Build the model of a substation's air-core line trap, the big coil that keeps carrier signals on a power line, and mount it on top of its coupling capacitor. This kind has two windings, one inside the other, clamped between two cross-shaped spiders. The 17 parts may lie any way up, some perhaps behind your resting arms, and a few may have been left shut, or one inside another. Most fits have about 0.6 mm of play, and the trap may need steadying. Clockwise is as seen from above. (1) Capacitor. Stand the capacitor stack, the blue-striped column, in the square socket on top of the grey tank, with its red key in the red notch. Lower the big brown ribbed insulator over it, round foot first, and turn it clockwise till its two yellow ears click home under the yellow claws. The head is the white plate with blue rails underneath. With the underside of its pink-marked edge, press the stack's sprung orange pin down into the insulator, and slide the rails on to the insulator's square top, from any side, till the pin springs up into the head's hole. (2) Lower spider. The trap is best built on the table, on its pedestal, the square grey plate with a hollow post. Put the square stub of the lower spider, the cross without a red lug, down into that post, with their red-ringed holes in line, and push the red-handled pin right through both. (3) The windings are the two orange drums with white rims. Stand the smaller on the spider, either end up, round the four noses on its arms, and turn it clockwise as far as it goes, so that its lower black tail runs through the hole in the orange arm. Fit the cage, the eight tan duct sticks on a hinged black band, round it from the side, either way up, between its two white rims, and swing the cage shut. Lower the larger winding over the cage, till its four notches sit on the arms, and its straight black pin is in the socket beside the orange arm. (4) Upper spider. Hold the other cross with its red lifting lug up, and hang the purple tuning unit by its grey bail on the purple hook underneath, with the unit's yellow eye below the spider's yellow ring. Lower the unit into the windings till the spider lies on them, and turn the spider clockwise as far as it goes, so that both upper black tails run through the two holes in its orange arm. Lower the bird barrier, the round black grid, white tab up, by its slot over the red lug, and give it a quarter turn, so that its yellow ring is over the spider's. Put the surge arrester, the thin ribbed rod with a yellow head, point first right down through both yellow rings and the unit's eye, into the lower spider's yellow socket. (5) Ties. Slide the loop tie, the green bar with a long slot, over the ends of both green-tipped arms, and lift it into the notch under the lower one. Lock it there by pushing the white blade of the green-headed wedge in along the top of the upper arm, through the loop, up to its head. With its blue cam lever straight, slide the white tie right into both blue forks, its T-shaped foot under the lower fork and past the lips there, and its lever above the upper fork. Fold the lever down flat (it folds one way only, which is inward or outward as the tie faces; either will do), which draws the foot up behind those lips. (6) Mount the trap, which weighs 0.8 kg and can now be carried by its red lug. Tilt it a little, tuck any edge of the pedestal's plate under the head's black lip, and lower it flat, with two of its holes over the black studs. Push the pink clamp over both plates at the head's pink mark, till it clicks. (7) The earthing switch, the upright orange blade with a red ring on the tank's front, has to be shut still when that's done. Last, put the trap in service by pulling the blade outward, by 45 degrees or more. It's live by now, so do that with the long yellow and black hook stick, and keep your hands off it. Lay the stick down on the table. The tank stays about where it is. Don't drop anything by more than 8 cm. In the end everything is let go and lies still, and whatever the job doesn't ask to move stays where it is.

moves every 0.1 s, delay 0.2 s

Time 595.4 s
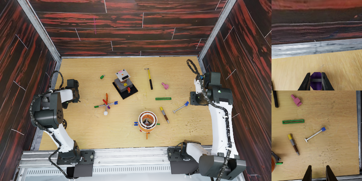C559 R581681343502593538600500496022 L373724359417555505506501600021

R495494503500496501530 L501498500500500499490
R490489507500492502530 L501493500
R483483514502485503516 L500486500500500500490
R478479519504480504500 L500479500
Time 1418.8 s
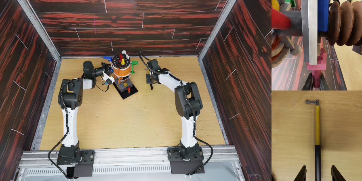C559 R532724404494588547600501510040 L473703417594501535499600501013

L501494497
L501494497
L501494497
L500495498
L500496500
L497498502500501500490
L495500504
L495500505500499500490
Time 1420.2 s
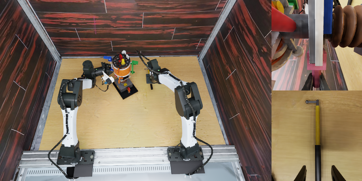C559 R532724404494588547600501510040 L473702416594501533499600501013

L495498507
L495498507
L495498508
L495498508
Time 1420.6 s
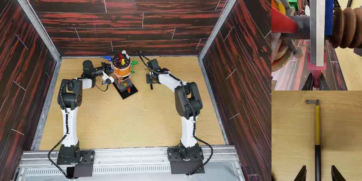C559 R532724404494588547600501510040 L473702415595501531499600500013

L495498509
L494498509
L495498509
L495498509
L495498509
L495498509
L495498509
L495498509
L495498508
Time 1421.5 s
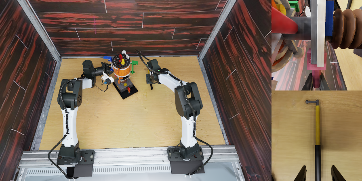C559 R532724404494588547600501510040 L473702415595501531499600500013

L495498507
L495499506
L495500506
L497500505
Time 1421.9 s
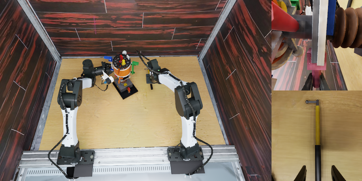C559 R532724404494588547600501510040 L473701416595501531499600500013

L500503502
L501507500
L501508500
L501508500
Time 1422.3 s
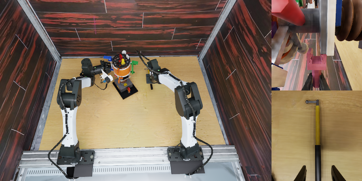C559 R532724404494588547600501510040 L471699417595500532499600503013

L501508500
L501508500
L501508500
L501509500
L501509500
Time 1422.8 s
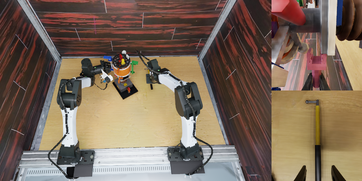C559 R532724404494588547600501510040 L471699417595500532499600503013

L501508499
L501509499
L501509499
L501509499
L501509499
L501509499
L501508499
L501506499
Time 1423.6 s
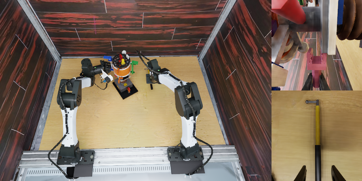C559 R532724404494588547600501510040 L471699417595500533499600503013

L501503499
L500502499
L500502499
L500502499
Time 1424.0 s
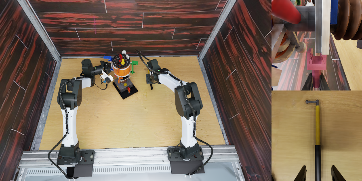C559 R532724404494588547600501510040 L471700418594500533499600502013

L500502499
L500502499
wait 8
L502501500
L503502500
L503502501
L503503501
L503503500
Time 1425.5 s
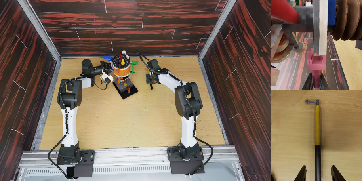C559 R532724404494588547600501510040 L471701417594500533499600501013

L503501500
L503500500
L503500500
L503499500
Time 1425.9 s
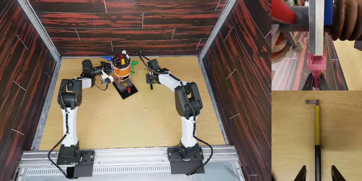C559 R532724404494588547600501510040 L471702418594501533499600500013

L503500500
hold
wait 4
L501498501
L500497501
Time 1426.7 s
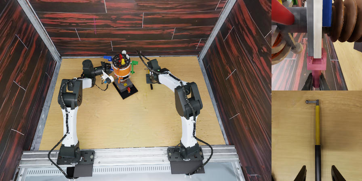C559 R532724404494588547600501510040 L472702417594501533499600500013

L500497501
L500497501
L500497500
L500497499
L501497497
L501497496
L502497495
L501496495
L501494495
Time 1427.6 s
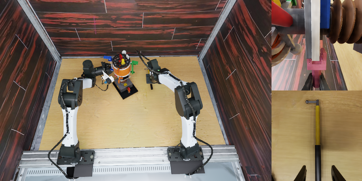C559 R532724404494588547600501510040 L472703417594501533499600500013

L501492495
L501491495
L501491495
L502489496
